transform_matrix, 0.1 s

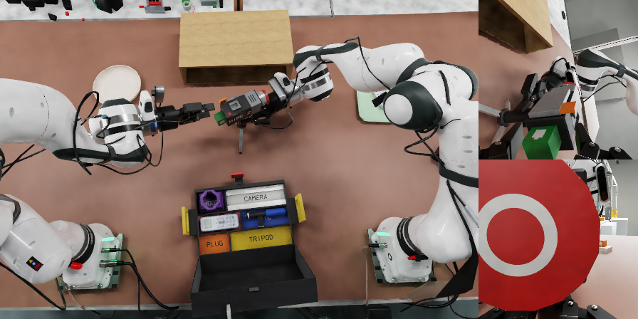R 426 3 110, -45 89 -6, 89 45 0, 27. L 407 110 211, 32 -91 -27, -13 -32 94, 62. Camera -57 17 1048, 33 0 -94, -2 -100 0
right matrix: -0.027 0.895 -0.446 0.426 0.057 0.446 0.893 0.003 0.998 -0.002 -0.063 0.110; gripper: 0.027
left matrix: 0.938 -0.135 0.319 0.407 0.263 -0.323 -0.909 0.110 0.226 0.937 -0.267 0.211; gripper: 0.062

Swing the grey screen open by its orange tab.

right matrix: -0.025 0.895 -0.446 0.426 0.056 0.447 0.893 0.003 0.998 -0.003 -0.061 0.110; gripper: 0.000
left matrix: 0.924 -0.262 0.280 0.403 0.111 -0.518 -0.848 0.118 0.367 0.814 -0.450 0.223; gripper: 0.058
